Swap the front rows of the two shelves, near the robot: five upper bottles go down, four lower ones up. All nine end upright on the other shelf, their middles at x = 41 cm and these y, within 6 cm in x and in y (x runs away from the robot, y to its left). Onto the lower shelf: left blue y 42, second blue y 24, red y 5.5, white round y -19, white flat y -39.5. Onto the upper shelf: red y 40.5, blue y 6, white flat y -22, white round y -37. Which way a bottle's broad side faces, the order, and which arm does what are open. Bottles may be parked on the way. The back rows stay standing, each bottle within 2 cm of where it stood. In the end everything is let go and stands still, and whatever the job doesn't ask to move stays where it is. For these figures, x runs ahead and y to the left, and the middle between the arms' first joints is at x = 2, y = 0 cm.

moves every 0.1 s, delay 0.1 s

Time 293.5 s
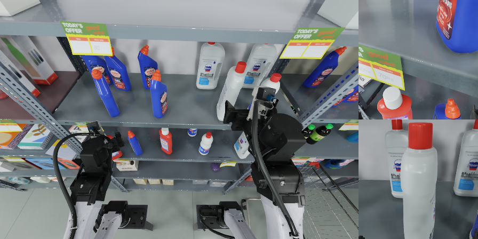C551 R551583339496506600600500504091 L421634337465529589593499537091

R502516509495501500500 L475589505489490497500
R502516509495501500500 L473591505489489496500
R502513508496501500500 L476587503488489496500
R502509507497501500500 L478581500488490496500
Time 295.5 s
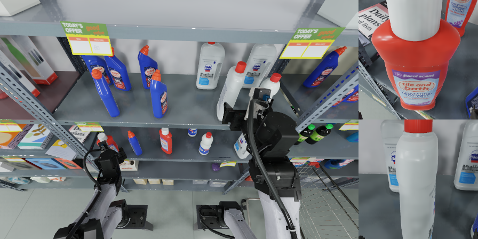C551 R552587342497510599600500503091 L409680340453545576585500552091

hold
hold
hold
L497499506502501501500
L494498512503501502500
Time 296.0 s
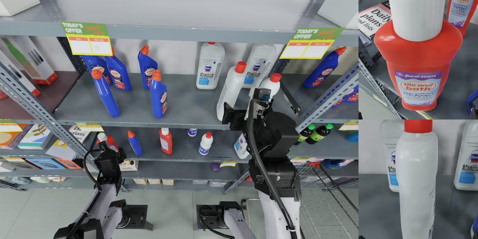C551 R552587342497510599600500503091 L409680340453544576585500553091

L492500515504501502500
L493502515503502503500
L494502514503502503500
L496505512501503503500
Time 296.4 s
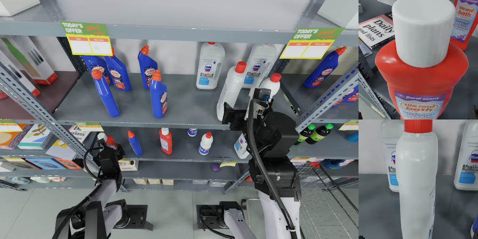C551 R552587342497510599600500503091 L405679345450538578584499555091

L497506510501503503500
L498505510501503503500
L498506509501504503500
L498507509501503503500
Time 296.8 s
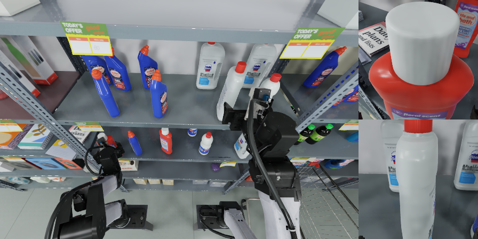C551 R552587342497510599600500503091 L403680348448533579583499555091

L498507509501503503500
L498508509501504503500
L497507509501503503500
L498508509501504503500
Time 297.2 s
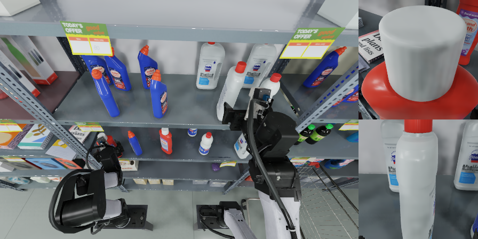C551 R552587342497510599600500503091 L401681351447528580583499555091

L498507510501504503500
L497507510501504503500
L498506511502503503500
L498503512502503503500
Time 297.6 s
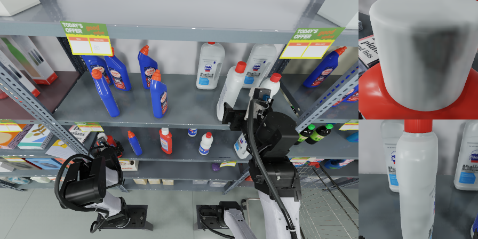C551 R552587342497510599600500503091 L400683353447525581583499555091

L499502510501503502500
L499497509501503502500
L500493509502503502500
L500493510502504502500
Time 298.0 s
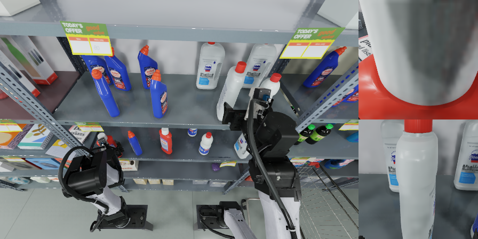C551 R552587342497510599600500503091 L399685353447525581583500555091

L500493510502504502500
L500493509502503502500
L501494508502503502500
L501496505
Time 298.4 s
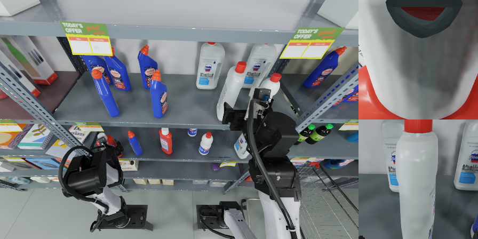C551 R552587342497510599600500503091 L399684355448523582584500554091

L501499503
hold
hold
hold
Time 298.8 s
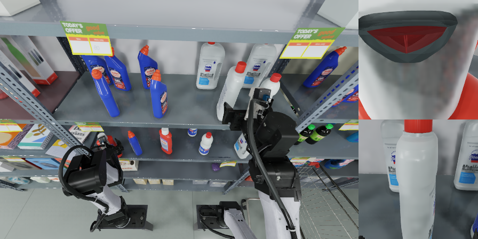C551 R552587342497510599600500503091 L400684356449522583585500552091

hold
L499499500500499500460
L499500500500499500460
L499500500500500500460
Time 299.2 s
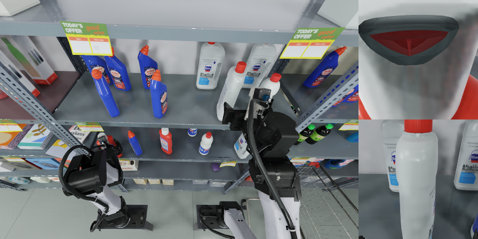C551 R552587342497510599600500503091 L399683356449522583585500552078

L499500500500500500460
L500500500500500500460
L500495500
L499491500
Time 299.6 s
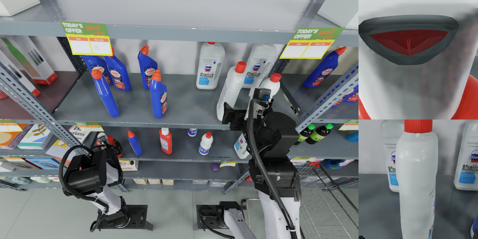C551 R552587342497510599600500503091 L399684356449522583585500552077

L499485498
L499480495
L498476489503499501490
L496472485505498501490
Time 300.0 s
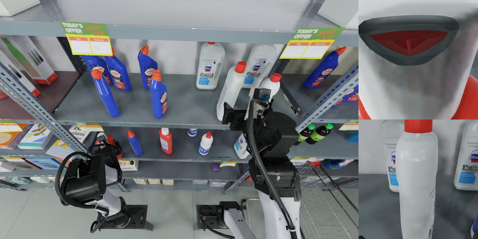C551 R552587342497510599600500503091 L399683355449528582585501552077

L494463473507497502490
L492455464508497502490
L492447459510497502490
L493441461512498504490
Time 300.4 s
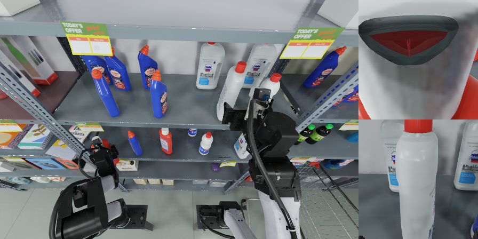C551 R552587342497510599600500503091 L397678344446532578583501556077

L496435470513500505490
L497432477511501505490
L498417489509504505490
L497392497511505507490
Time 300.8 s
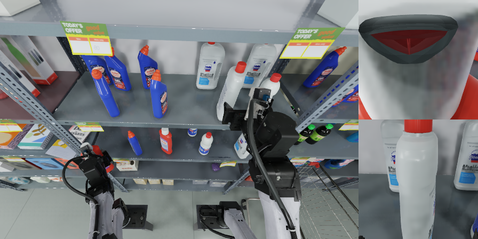C551 R552587342497510599600500503091 L395669331444534575580500560077

L497372504514507509490
L499370504513507510490
L502378503511508509490
L503387503508508507490
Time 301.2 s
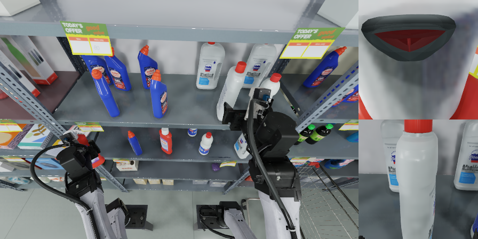C551 R552587342497510599600500503091 L392640330445532577581499558077

L503390503507508507490
L504388504507509507490
L506396504507509508490
L507405504507509509490
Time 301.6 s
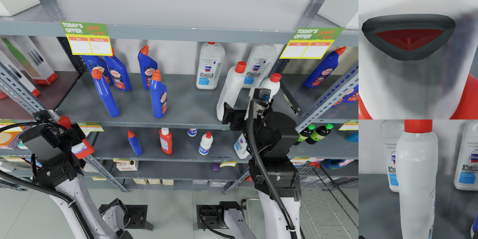C551 R552587342497510599600500503091 L390612331449534579584499554077

L509427503507508508490
L509444502507507507490
L510462500506505506490
L510471498506504506490
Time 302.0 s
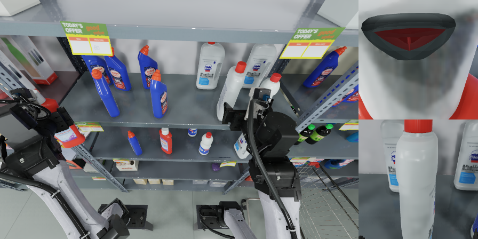C551 R552587342497510599600500503091 L390595334453533582587500550077

L510474496506503506490
L510475495506503506490
L510475495507502505490
L510474495507502505490
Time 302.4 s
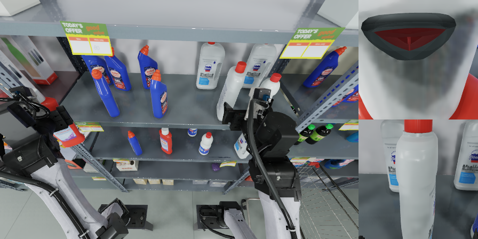C551 R552587342497510599600500503091 L390595334454533582587501549077

L509477495506502505490
L508481496505502504490
L506488497504501503490
L503494498
